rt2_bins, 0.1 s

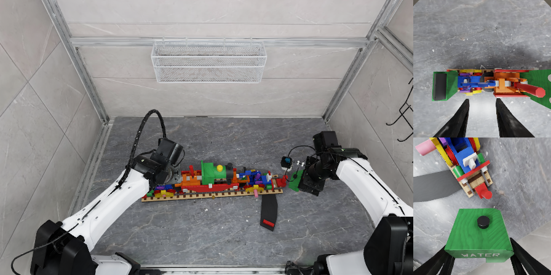R 302 -300 143, 28 2 -96, 88 -41 25, 76. L 305 191 174, 50 0 -86, 8 -100 5, 41. Camera -120 65 888, 64 -1 -77, 0 -100 1

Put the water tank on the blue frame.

0 129 133 131 136 120 120 77 128 128 128 128 128 128 141
